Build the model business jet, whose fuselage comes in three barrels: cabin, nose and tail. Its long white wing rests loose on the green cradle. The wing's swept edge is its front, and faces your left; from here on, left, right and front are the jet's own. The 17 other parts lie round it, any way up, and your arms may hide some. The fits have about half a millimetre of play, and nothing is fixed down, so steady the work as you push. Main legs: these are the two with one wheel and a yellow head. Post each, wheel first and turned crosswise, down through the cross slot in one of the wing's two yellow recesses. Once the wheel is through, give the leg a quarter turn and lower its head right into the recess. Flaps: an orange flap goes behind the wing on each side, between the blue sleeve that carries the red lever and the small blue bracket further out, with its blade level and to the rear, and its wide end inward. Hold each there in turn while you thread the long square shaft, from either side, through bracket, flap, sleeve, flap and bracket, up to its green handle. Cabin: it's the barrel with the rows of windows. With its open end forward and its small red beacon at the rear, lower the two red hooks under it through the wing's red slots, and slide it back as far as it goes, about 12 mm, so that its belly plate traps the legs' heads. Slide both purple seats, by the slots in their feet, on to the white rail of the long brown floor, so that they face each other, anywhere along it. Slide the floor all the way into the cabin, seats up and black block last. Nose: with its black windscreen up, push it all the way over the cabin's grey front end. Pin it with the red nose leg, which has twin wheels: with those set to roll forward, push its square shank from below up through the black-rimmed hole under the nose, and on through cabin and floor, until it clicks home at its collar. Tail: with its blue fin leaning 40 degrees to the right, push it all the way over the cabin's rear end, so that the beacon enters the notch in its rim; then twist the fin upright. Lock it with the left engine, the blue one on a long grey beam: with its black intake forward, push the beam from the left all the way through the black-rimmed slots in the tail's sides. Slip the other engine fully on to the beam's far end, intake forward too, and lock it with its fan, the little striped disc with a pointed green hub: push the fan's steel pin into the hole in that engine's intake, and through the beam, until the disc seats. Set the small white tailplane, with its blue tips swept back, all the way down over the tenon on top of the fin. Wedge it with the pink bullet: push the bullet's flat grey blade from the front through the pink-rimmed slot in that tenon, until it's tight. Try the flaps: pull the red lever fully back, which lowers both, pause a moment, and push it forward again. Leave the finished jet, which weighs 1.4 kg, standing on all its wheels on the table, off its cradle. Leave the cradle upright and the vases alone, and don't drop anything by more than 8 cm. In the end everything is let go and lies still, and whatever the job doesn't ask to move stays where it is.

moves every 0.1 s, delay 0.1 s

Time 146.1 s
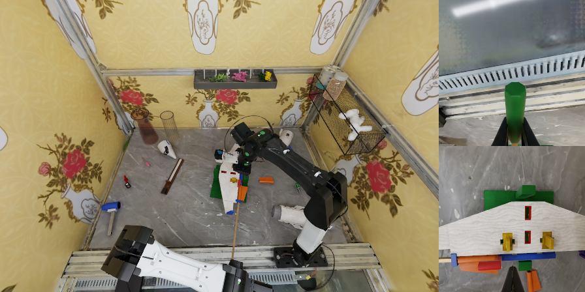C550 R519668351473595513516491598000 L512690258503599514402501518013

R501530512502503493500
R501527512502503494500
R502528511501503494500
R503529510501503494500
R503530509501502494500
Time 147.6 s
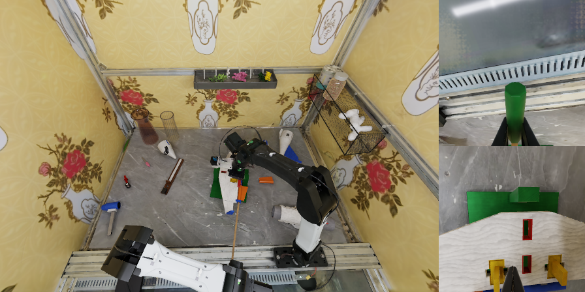C550 R516682355476596516517488598000 L512690258503599514402501518013

R510525499498502493500
R511526499497502492500
R510523499498502493500
R510523500498502493500
R511523498497502492500
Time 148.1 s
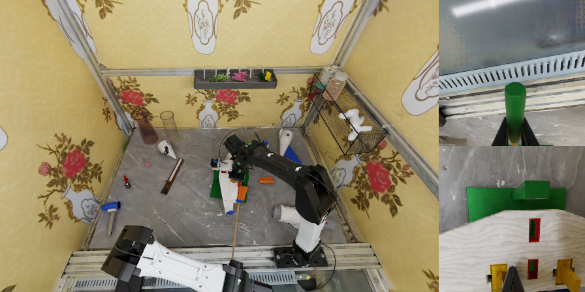C550 R516685354478597514516489598000 L512690258503599514402501518013

R511522499497502493500
R511521499498502493500
R510518499498502493500
R510517500499502493500
R510516500499502494500
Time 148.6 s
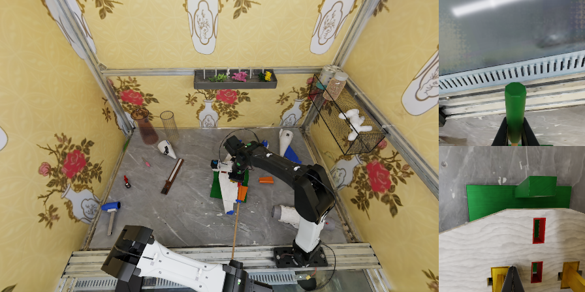C550 R517686354479597513516490598000 L512690258503599514402501518013

R510516500499502494500
R508515500498502495500
R507514499498501495500
R507514499498501495500
R507514499498501495500
R507514499498501496500
R507514499498501496500
R507514499498501496500
R507514499498501496500
R507514499498501496500
R507514499498501496500
R507514499498501496500
R507514499498501496500 L501500504500499500508
R507514499498501496500 L501500507
R507514499498501496500 L501500507
